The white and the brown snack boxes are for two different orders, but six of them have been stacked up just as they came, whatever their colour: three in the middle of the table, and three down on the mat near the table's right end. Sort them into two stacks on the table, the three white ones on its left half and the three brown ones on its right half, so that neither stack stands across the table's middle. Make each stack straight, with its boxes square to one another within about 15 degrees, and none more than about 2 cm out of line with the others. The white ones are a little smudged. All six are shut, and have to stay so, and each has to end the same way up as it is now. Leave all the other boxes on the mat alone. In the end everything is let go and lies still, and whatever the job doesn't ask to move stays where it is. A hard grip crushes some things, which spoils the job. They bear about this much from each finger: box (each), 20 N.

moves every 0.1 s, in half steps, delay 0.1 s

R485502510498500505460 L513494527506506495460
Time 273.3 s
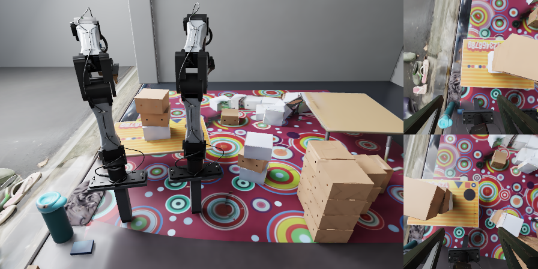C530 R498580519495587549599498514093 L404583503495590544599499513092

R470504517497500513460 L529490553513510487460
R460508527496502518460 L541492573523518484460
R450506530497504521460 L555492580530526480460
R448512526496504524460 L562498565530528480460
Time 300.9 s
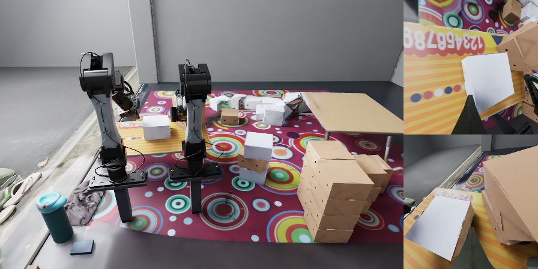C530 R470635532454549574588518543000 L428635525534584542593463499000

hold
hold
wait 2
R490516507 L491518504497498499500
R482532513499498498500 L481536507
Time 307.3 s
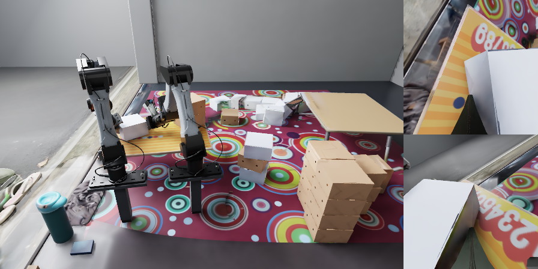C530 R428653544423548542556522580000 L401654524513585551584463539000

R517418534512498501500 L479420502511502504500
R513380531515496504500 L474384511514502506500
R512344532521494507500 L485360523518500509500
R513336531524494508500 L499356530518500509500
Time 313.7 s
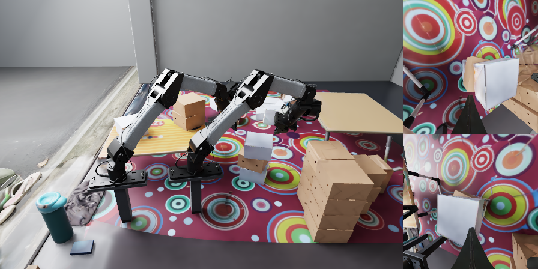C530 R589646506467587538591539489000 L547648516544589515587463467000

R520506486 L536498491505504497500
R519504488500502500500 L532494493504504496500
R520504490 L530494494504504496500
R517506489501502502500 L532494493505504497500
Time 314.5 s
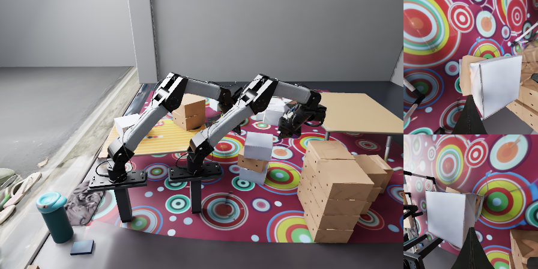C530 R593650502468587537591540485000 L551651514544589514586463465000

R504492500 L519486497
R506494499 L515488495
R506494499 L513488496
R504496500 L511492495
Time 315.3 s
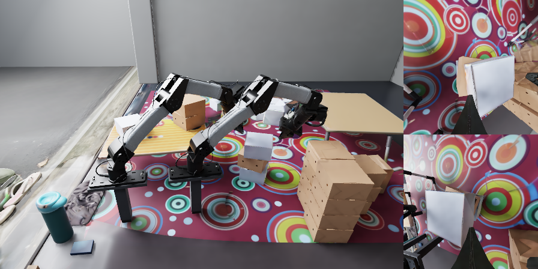C530 R594649502468587537591539486000 L554650514546588514585462463000

hold
hold
hold
hold
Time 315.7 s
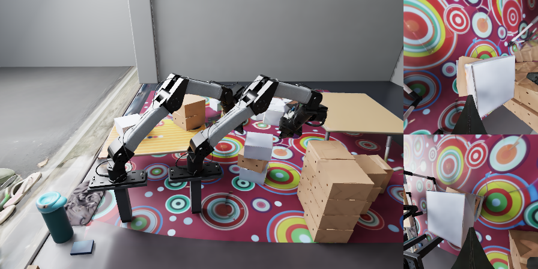C530 R594649502468587538591540487000 L554650514546588514585462463000

hold
R496504496501500497500 L494498496504496498500
R491510491500496496500 L487498491504492496500
R482528491 L484528486502492499500
R480534496499498498500 L487538484499492503500
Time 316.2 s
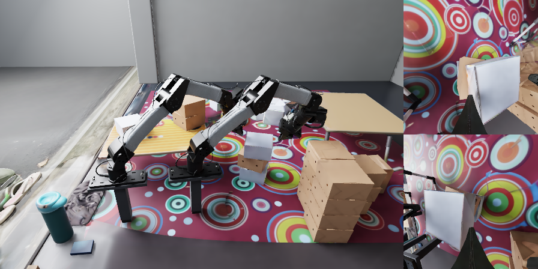C530 R593652501467586538591541487000 L553655513545588515585462463000

R482532500 L498530492500494500500
R479532504 L506544495
R478536509499500498500 L507570492
R472524512 L512572487495496503500
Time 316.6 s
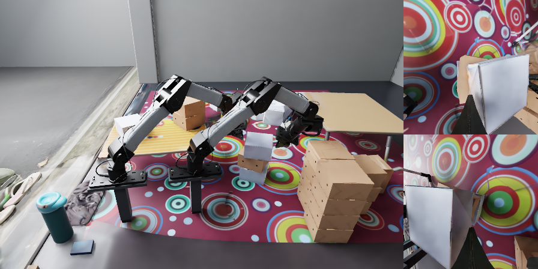C530 R591662501466586538591541487000 L554659513546587517585462463000

R471510514 L518554487496498502500
R467496519501500502500 L527516487498498496500
R469482522 L537488488500500491500
R470474526504500500500 L540476482498502487500
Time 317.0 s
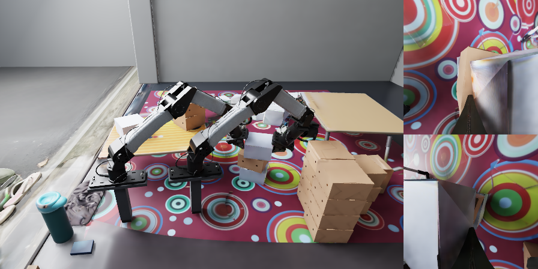C530 R588668501465586537590542487000 L556669510544589515586464464000

R465472529506500504500 L543476470496506487500
R457468530506498508500 L549460460494510483500
R453468535505496511500 L557440453494512479500
R454468534505496511500 L557438453494512479500
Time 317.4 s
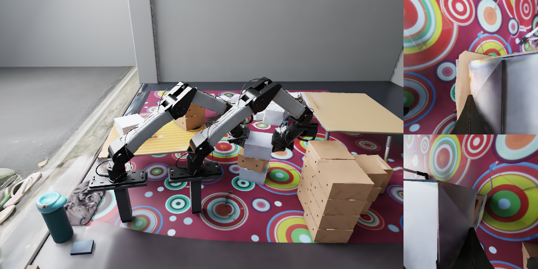C530 R588667502466586538590541487000 L557668511544588517586464464000

R466436530505498506500 L550398462497510477500
R476404528505498502500 L545356473502506477500
R482410531506498499500 L551356472501508475500
R486426534509498496500 L556362474504508471500
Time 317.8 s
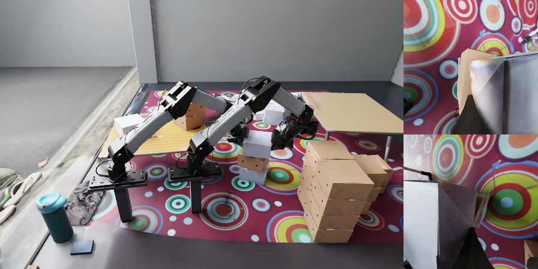C530 R587663501465586537590543487000 L556665511541590516587466465000

R482452531508498498500 L554390473502508472500
R474468529506498504500 L546410470499508476500
R473472527504498504500 L543414470499508476500
R473472527504498504500 L544412471499508476500
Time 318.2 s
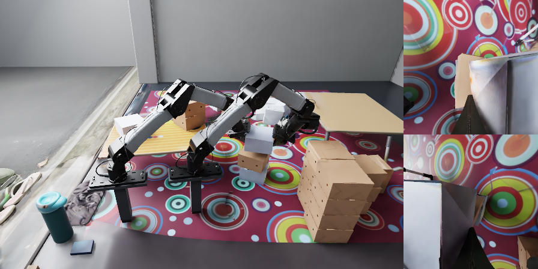C530 R588659502467586538591540487000 L557661511543588517586465464000

R475474526504498504500 L543416470500508478500
R473478527504498504500 L543422470498508479500
R472478525504498504500 L540424469498508479500
R474478524504498504500 L543424470498508479500
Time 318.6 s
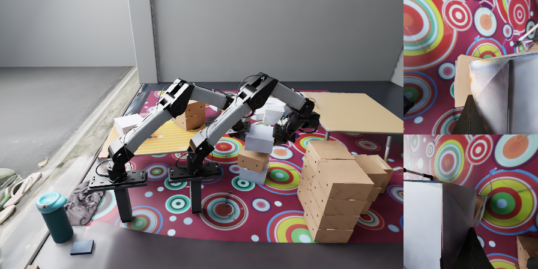C530 R588658502468587538591539488000 L557660512544588518586464464000

R474480524504498504500 L542424468498508479500
R473480522505498506500 L543424470498508479500
R473480522505498506500 L542424468498508479500
R446468522503498510500 L515416468494512479500
R418456523500498513500 L488410468487514479500
R409454523500498513500 L479410468486516480500
R394436530502494513500 L462396474487508479500
R382424532502490513500 L446390473488502481500
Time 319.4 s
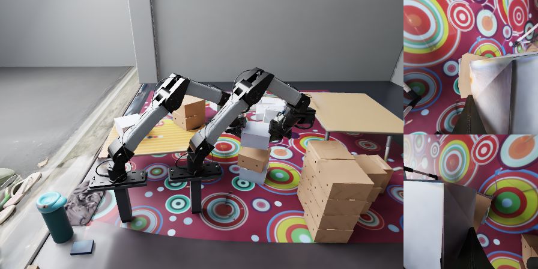C530 R582652503467587537591540488000 L551654512544588516587463466000

R381424530504488512500 L442390473493498481500
R386428528503488510500 L448394477496494482500
R393440522504490512500 L450410476496494484500
R414462516502494513500 L474438475495498485500
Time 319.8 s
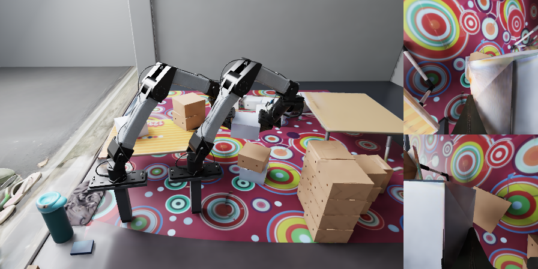C530 R569641506465587535592539494000 L538642513544588519588462471000

R411464513503492514500 L469446473494496487500
R399460513501490515500 L457446472494496487500
R386450514503488514500 L444438472494492487500
R407458515504490512500 L466440477495496485500
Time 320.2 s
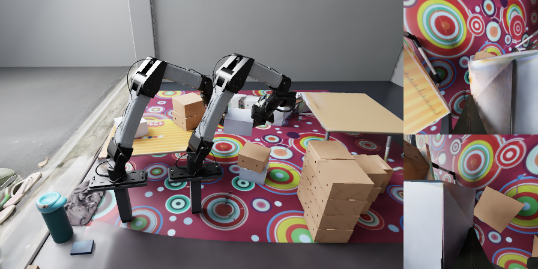C530 R560636507463587533592540498000 L528637512542588521590463476000

R408460513504492512500 L465444475495496485500
R399462508503492514500 L455450473493496486500
R383456507501488515500 L439448472494494487500
R402460509502492513500 L459452476496496487500
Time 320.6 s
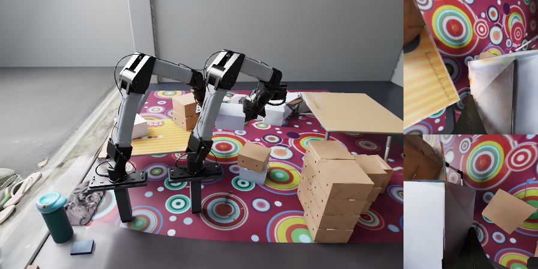C530 R550630509461587531592540504000 L518630512541588523591463481000

R403462508504492512500 L461454475495496485500
R397466504501492515500 L455458473493496486500
R382460505501490515500 L441456471494496487500
R403464506503492514500 L461460475495498485500
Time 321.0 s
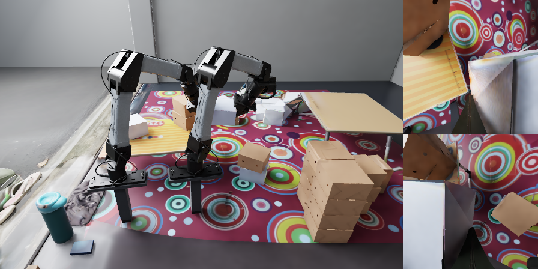C530 R539624510460587529591539510000 L507625511539588526592463487000

R403464506503494514500 L462460474495500485500
R397466504501492515500 L459464471492502484500
R382460505499490516500 L447462470490502485500
R403464502501494515500 L468466471494504483500
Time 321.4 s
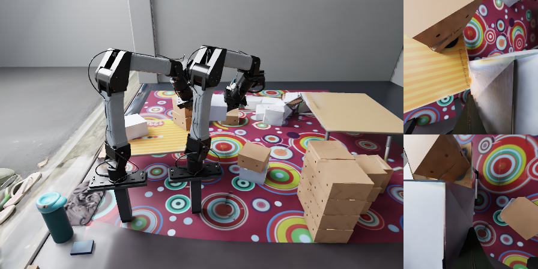C530 R528619512458587526591539516000 L496619510538588528592462493000

R407462506504494516500 L471468474494504483500
R402458509504494516500 L466470477492504484500
R389450515504490516500 L454464480492502484500
R408452513505494515500 L471470479494504483500
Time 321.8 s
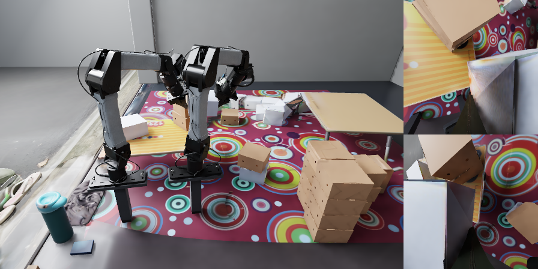C530 R518614514457587524590538521000 L486614510537588530592462498000

R409452514506494517500 L478462487497506481500
R402450518504492518500 L474458493499504480500
R390446521504490518500 L469448500501502479500
R390450530504490518500 L467446505503504479500
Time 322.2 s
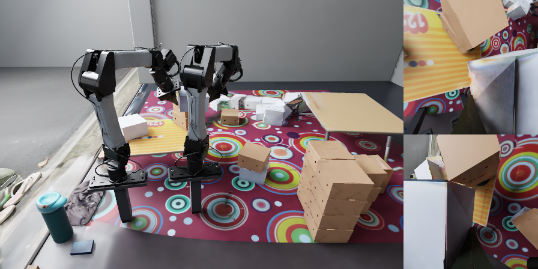C530 R507610516455587521588539527000 L476610511535588532592462503000

R389458533503492519500 L467446510503504479500
R395466532500492518500 L474452511504506478500
R394478535499492516500 L473464513504506478500
R393488536496490515500 L471474514503506479500
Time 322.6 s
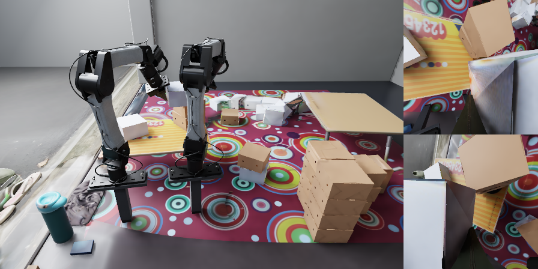C530 R495606522454587519586538533000 L464606515533588534592462510000

R395494532496490513500 L474480511503506479500
R394500530496490513500 L476490510503506479500
R393504527496490515500 L475502508503506479500
R386508523495488516500 L470512508500506478500
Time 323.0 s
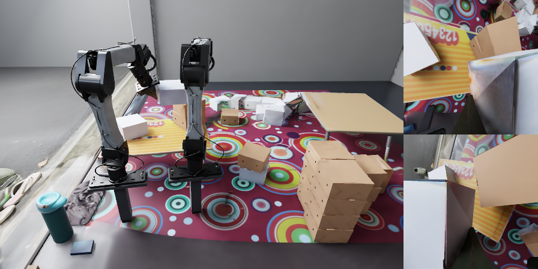C530 R483607528454588515585538538000 L452606519531588537591461516000

R403504513495490516500 L489516501500510478500
R403506511495490516500 L489522501500508478500
R395508510496488515500 L486530503498508479500
R380512511497484517500 L474536502498504479500
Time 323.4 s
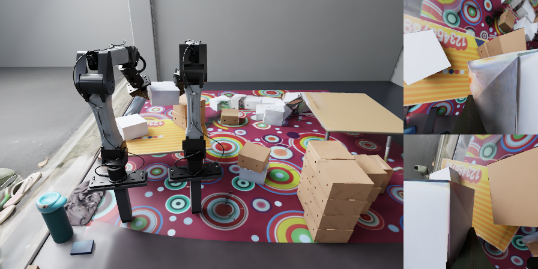C530 R472610532454588512583538541000 L442609521530587539590460520000

R397508504495486516500 L489532501498508479500
R400510501495486516500 L492534502497508477500
R393514504496486515500 L488536504499508476500
R379518504496482515500 L478542504499504476500
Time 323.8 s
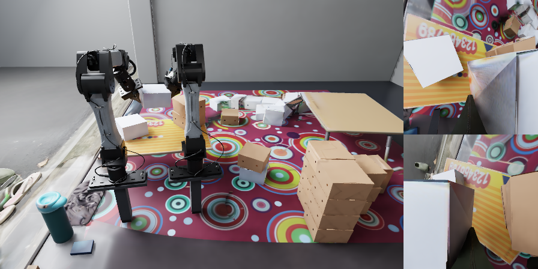C530 R461614535453588509581538545000 L432612522527587541588461525000

R395514496495484516500 L493536499499506476500
R396516494495484516500 L496538500499508476500
R390516495495482516500 L492538502502506477500
R377522496495480516500 L481544503502504477500
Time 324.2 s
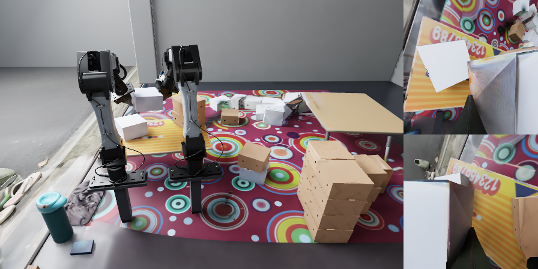C530 R451619537453588507579538549000 L422617524525587542587460530000

R394518490495482516500 L497538499502506477500
R395520487495482516500 L500540500503506474500
R391522487495482516500 L499544503504506473500
R382528487494480514500 L492550502503504474500
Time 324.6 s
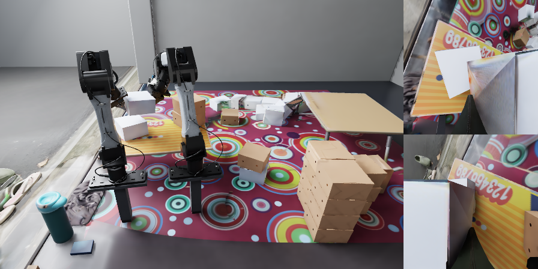C530 R441625540452588504576539553000 L412623525523587544585460534000

R394526479494482514500 L502546499501506475500
R412526477494484514500 L517542498504508476500
R428524473494486514500 L526538498504508478500
R436528471491486513500 L531538496504508476500
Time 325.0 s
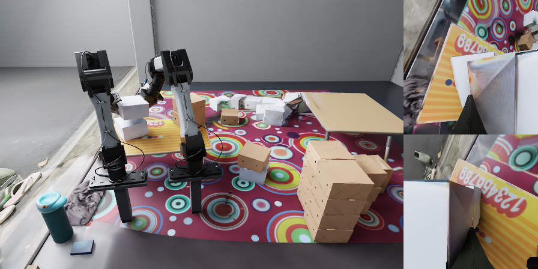C530 R432631542453588502573538556000 L404629525521587545584461538000

R441528467490486512500 L533536495502508477500
R445528465490486512500 L535534494502508477500
R446524464490486512500 L537530493502508477500
R448524463490486512500 L537528493500508478500
